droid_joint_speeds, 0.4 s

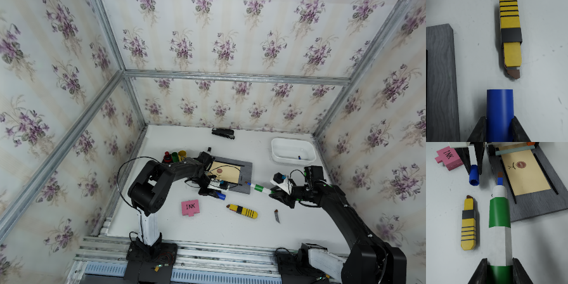R joints -1 69 43 -43 -45 -60, 241 -187 141, 27 70 -66, 93 -36 -1, 24. L joints -27 108 63 -36 39 77, 260 52 47, -19 -62 -76, -96 30 0, 26. Camera -127 58 889, 65 4 -76, 7 -100 1

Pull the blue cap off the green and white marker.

[0.00, 0.00, 0.00, -0.01, -0.01, -0.01, 0.86, 0.00, 0.00, 0.00, 0.00, 0.00, 0.00, 0.79]
